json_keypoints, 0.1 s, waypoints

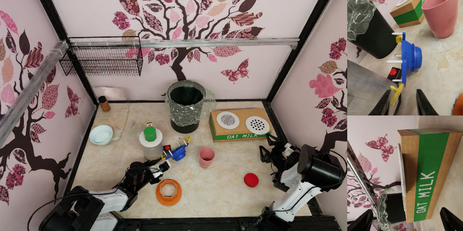R 361 -398 105, 97 21 -12, -13 2 -99, 91. L 263 118 94, 71 -60 -37, -69 -50 -53, 36. Camera -132 62 905, 65 0 -76, -2 -100 -1
{"right": {"points": [244.7, -423.2, 119.5, 368.1, -399.2, 160.0, 354.0, -396.5, 50.3]}, "left": {"points": [176.9, 189.5, 138.0, 243.3, 103.9, 79.2, 282.0, 132.0, 109.0]}}

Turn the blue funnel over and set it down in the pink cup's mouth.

{"right": {"points": [248.7, -428.3, 131.1, 371.2, -408.0, 176.8, 362.0, -408.3, 65.8]}, "left": {"points": [176.0, 188.5, 138.0, 243.6, 103.7, 79.6, 281.6, 131.9, 109.3]}}
